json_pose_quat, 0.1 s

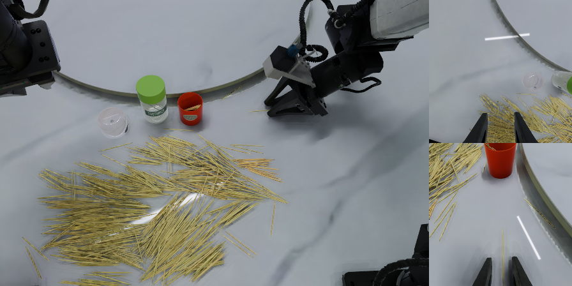R 342 -152 13, -6 78 -62, 100 7 -1, 23. L 273 219 163, 30 11 -95, 34 -94 -1, 29. Camera -62 -12 531, 53 -4 -85, -5 -100 2
{"right": {"position": [0.342, -0.152, 0.013], "rotation": [0.320, -0.616, -0.658, -0.293], "gripper": 0.023}, "left": {"position": [0.273, 0.219, 0.163], "rotation": [0.031, -0.972, -0.168, -0.162], "gripper": 0.029}}

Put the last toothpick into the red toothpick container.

{"right": {"position": [0.342, -0.153, 0.008], "rotation": [0.312, -0.620, -0.662, -0.284]}, "left": {"position": [0.275, 0.219, 0.161], "rotation": [0.034, -0.972, -0.169, -0.159], "gripper": 0.030}}
